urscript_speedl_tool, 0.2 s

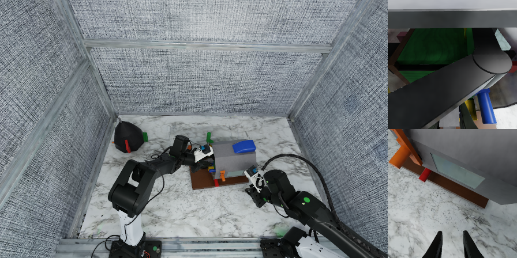R 256 766 299, -37 78 50, 81 1 58, 26. L 96 791 437, 90 42 12, 13 0 -99, 22. Camera 900, 2 78 63, 100 -3 0

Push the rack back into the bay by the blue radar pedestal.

speedl(in_tool([0.000, 0.000, 0.000, 0.00, 0.00, 0.00]), a=5) # right
rq_move(182) # right
speedl(in_tool([0.034, -0.031, -0.037, 0.08, 0.08, 0.08]), a=5) # left
rq_move(224) # left
